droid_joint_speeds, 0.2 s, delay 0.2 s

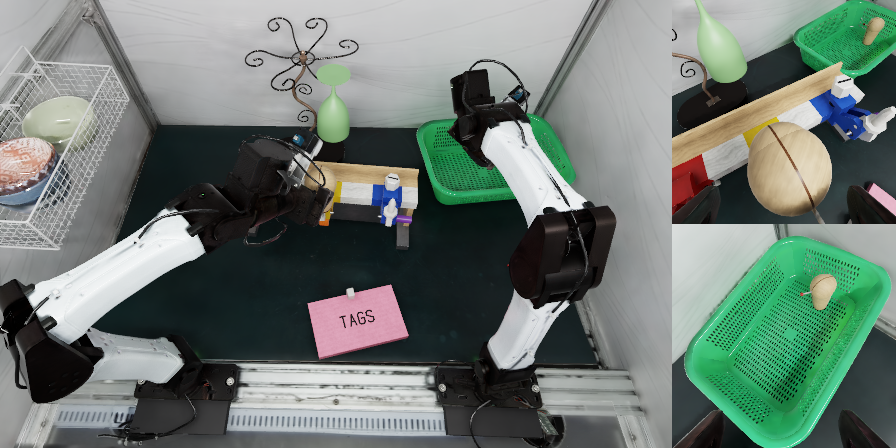R joints 10 104 99 -50 32 51, 465 -310 250, 57 -44 -70, -72 -68 -16, 77. L joints -45 73 70 -31 -11 -5, 299 58 293, 70 -44 -56, -55 -84 -3, 85. Camera -153 -1 861, 54 1 -84, 2 -100 0

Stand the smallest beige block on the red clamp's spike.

[-0.13, 0.86, 0.73, -0.04, 0.46, 0.23, 0.17, 0.45, -0.30, 0.10, -0.27, 0.05, 0.02, 0.07]
